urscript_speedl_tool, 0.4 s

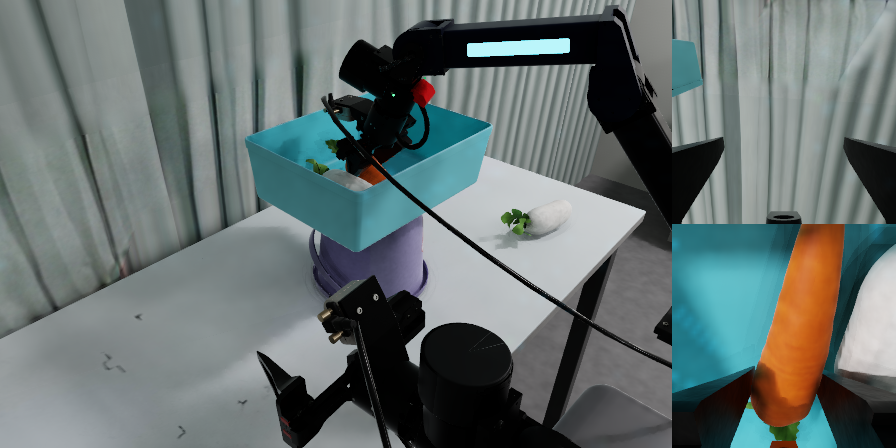R 45 437 849, -27 91 32, -73 3 -69, 50. L -33 387 406, -73 3 69, -68 6 -73, 96. Camera 648, 0 54 84, 100 1 0

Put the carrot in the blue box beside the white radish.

speedl(in_tool([0.010, -0.001, 0.020, -0.01, -0.01, -0.01]), a=5) # right
rq_move(92) # right
speedl(in_tool([0.000, 0.000, 0.000, 0.00, 0.00, 0.00]), a=5) # left
rq_move(0) # left
